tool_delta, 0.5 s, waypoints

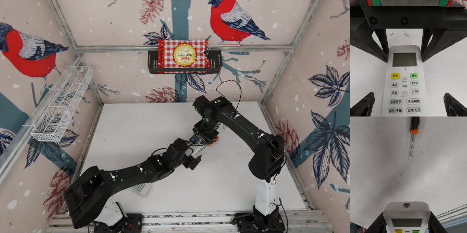R 129 712 452, -15 99 0, 68 11 -72, 55. L 84 722 401, 60 50 63, 67 12 -73, 93. Camera 884, 0 77 64, 100 0 0

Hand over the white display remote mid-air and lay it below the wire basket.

R500500500500500500460 L508497504501503498460
